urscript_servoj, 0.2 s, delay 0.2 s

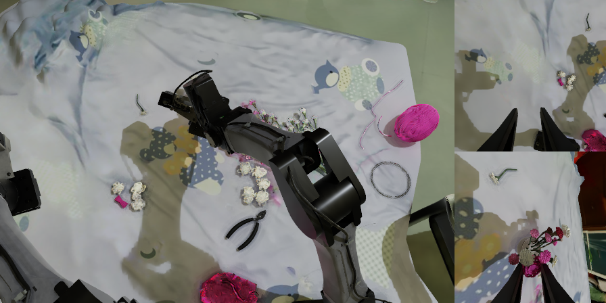R joints 31 121 81 -6 11 -44, 486 53 63, 67 18 -72, 71 -41 56, 28. L joints 42 79 76 -67 10 26, 239 383 202, 34 9 -94, 25 -97 0, 36. Camera -27 33 886, 43 -3 -90, -8 -100 0
servoj([0.5356, 2.1180, 1.4193, -0.1101, 0.1983, -0.7611]) # right
rq_move(178) # right
servoj([0.7411, 1.3873, 1.3289, -1.1740, 0.1819, 0.4609]) # left
rq_move(154) # left

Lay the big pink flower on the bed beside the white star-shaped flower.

servoj([0.5369, 2.1197, 1.4245, -0.1263, 0.2011, -0.7575]) # right
rq_move(198) # right
rq_move(153) # left
